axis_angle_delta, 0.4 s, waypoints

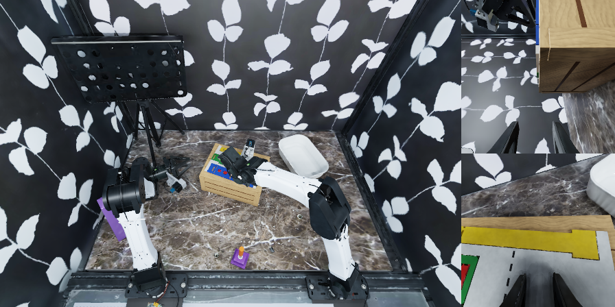R 415 1 138, 73 -14 -67, -27 -96 -10, 30. L 431 244 124, 45 -90 0, -2 0 -100, 35. Camera -120 63 871, 63 0 -78, 1 -100 1

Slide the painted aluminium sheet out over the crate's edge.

right position: -3.5 -5.2 1.0; rotation: 0.40 0.66 0.64 3.7; gripper: 3.1
left position: 0.0 0.0 0.0; rotation: -0.34 0.94 0.08 0.1; gripper: 3.4
